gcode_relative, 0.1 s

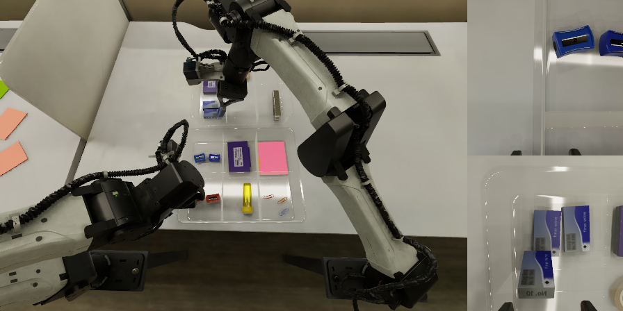R 431 40 99, 6 33 -94, 99 6 9, 43. L 197 130 43, 50 -9 -86, 5 -99 13, 30. Camera 58 -4 544, 40 2 -91, 3 -100 -1

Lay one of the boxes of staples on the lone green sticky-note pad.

T1 G91 G1 X0.0 Y0.0 Z0.0 A0.0 B0.0 C0.0 S43.3
T2 G91 G1 X0.0 Y0.0 Z0.0 A0.0 B0.0 C0.0 S30.3
